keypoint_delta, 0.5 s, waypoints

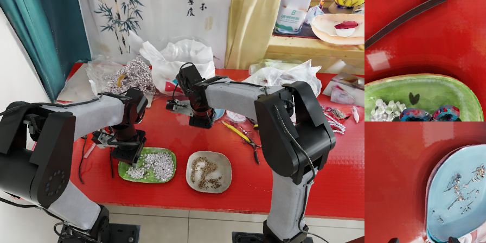R 73 639 501, 13 89 44, 20 -46 86, 42. L -148 671 360, 1 100 -1, 27 1 96, 41. Camera 699, 0 80 60, 100 0 0

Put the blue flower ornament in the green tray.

R500500500499502496501498504 L502505495486498465508500544
